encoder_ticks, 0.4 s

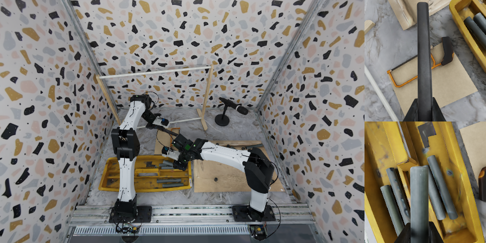R joints 56 109 83 -41 -14 -12, 218 86 108, 3 44 -90, 95 -30 -12, 19. L joints -6 134 131 -90 34 115, 427 170 157, -10 -56 -82, -88 44 -19, 14. Camera -125 66 894, 64 -2 -77, -1 -100 1
2682,3293,2994,1583,1890,1911,19,1976,3577,3536,1025,2435,3361,14

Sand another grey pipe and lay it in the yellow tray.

2696,3326,2985,1595,1883,1704,1,1976,3577,3536,1025,2435,3361,0
